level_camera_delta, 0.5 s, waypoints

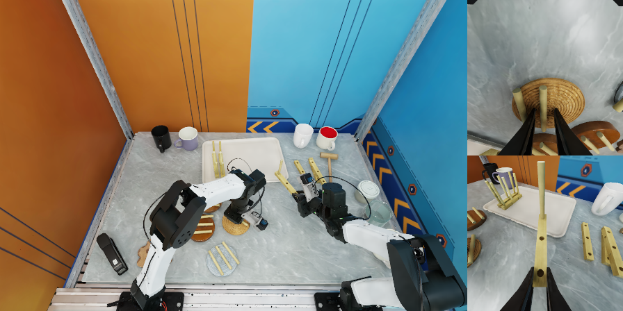R 240 785 474, -42 52 74, 87 0 49, 18. L 17 854 411, -5 100 0, -56 -2 -83, 28. Camera 874, 0 76 65, 100 0 0

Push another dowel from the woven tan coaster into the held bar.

R500500500500500500482 L501453502501500501492
